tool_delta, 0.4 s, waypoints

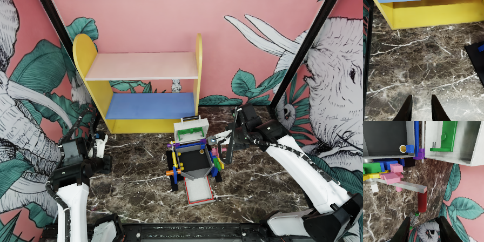R 194 613 429, -16 82 55, -17 -57 80, 36. L -301 655 348, 6 77 64, 100 0 -10, 24. Camera 878, 0 77 64, 100 0 0

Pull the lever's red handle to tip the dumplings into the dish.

R492498519502495500501 L500500500500500500500
